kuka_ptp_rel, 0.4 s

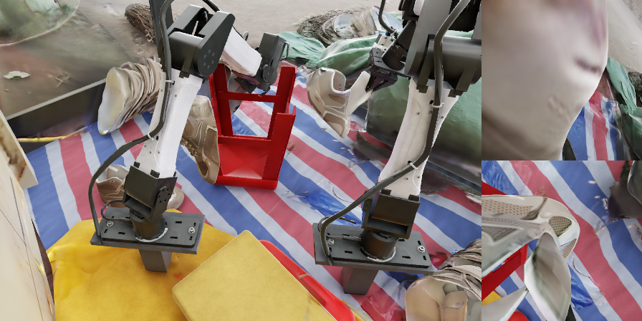R joints -12 102 92 -68 -19 -12, 377 -255 314, 26 28 -92, 6 -96 -28, 3. L joints -28 126 84 6 -46 -66, 545 80 254, 84 37 -40, 55 -60 58, 9. Camera -415 0 734, 75 7 -66, 10 -100 0

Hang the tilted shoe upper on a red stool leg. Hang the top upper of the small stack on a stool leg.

R: GRIP(0.2)
L: PTP_REL {A1 0.39, A2 -0.78, A3 -3.39, A4 2.90, A5 0.33, A6 0.33}
L: GRIP(0.0)
